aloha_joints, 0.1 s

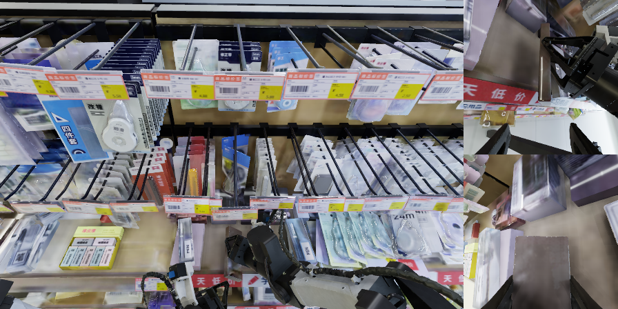R joints 36 71 12 22 1 53, 251 -53 58, 66 46 -59, -4 -76 -64, 53. L joints -89 57 11 2 -46 -87, 123 3 84, 72 -50 -48, -3 -71 70, 60. Camera -94 -14 749, 72 -5 -69, -5 -100 1
[-1.560, 0.991, 0.191, 0.043, -0.806, -1.526, 0.64, 0.625, 1.232, 0.216, 0.384, 0.011, 0.931, 0.57]

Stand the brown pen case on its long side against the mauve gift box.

[-1.560, 0.991, 0.191, 0.043, -0.806, -1.526, 0.63, 0.634, 1.279, 0.179, 0.510, -0.027, 0.985, 0.46]
